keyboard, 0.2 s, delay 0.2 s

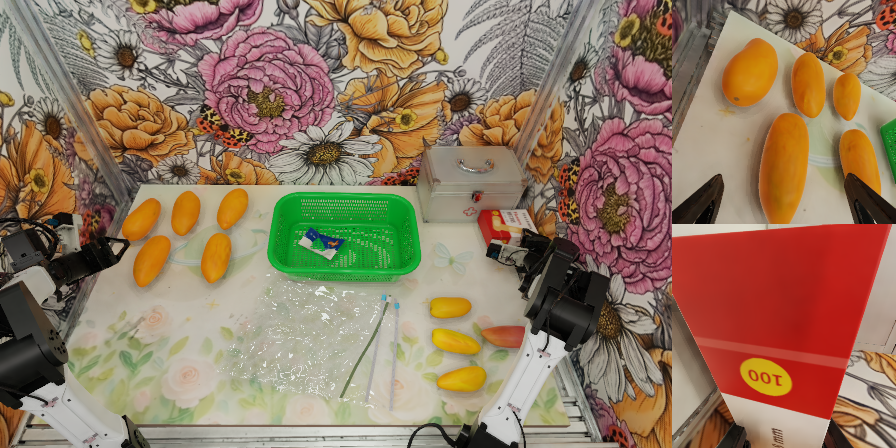R 517 837 671, 10 31 95, 4 -95 31, 45. L -526 756 566, 26 53 81, 87 -49 4, 89. Camera 878, 1 76 65, 100 -1 0

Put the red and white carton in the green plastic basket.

R> x7 L> x1
